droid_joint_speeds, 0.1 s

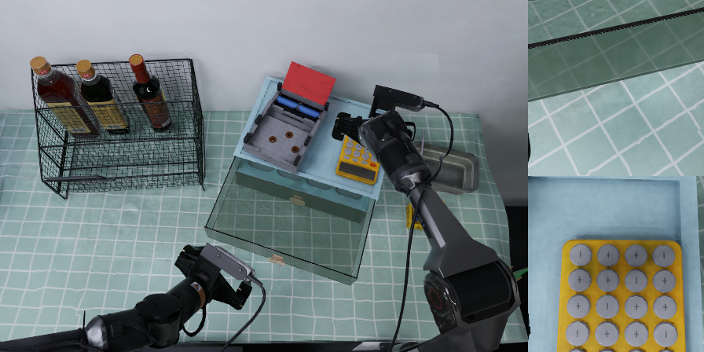R joints 16 100 -87 -22 56 42, 440 -231 215, 49 -15 -86, -29 -96 0, 98. L joints -70 69 -31 48 29 -75, 176 67 140, 54 -35 -77, -55 -84 0, 99. Camera -1 1 937, 43 -1 -90, 0 -100 1

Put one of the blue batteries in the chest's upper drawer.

[-0.06, 0.08, -0.32, 0.42, 0.16, -1.00, 0.00, 0.00, 0.00, 0.00, 0.00, 0.00, 0.00, 0.00]
